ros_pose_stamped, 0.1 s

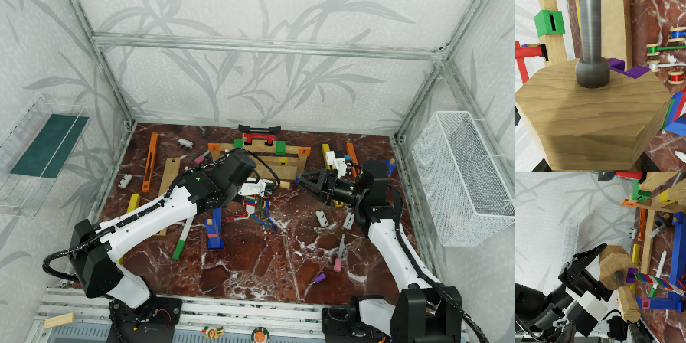R 300 -121 282, 32 94 -12, 9 -15 -98, 37. L 335 52 238, 73 -16 -67, -66 10 -74, 57. Camera -155 -23 967, 57 3 -82, 6 -100 0
right_pose: {position: {x: 0.2997, y: -0.1214, z: 0.2824}, orientation: {x: -0.743, y: 0.071, z: -0.154, w: 0.647}}
right_gripper: {position: 0.0369}
left_pose: {position: {x: 0.3347, y: 0.0519, z: 0.2382}, orientation: {x: -0.588, y: 0.699, z: -0.321, w: 0.249}}
left_gripper: {position: 0.0566}

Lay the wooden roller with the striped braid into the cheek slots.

right_pose: {position: {x: 0.2995, y: -0.1200, z: 0.2788}, orientation: {x: -0.744, y: 0.073, z: -0.152, w: 0.646}}
right_gripper: {position: 0.0367}
left_pose: {position: {x: 0.3388, y: 0.0482, z: 0.2603}, orientation: {x: -0.589, y: 0.678, z: -0.360, w: 0.251}}
left_gripper: {position: 0.0149}
